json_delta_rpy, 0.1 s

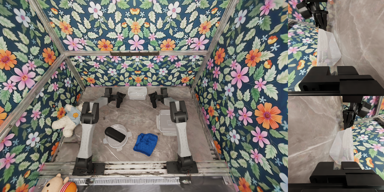R 616 -118 31, 38 84 -37, 35 24 90, 0. L 623 125 29, 36 -85 -39, -35 26 -90, 0. Camera -115 -54 906, 63 -1 -77, -1 -100 0

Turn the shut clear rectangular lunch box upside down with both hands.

{"right": {"position": {"x": 1.1, "y": 5.9, "z": 1.6}, "rotation": {"roll": 0.0, "pitch": -0.5, "yaw": -0.2}}, "left": {"position": {"x": 3.0, "y": -5.9, "z": 4.3}, "rotation": {"roll": -0.3, "pitch": -0.8, "yaw": -0.1}}}
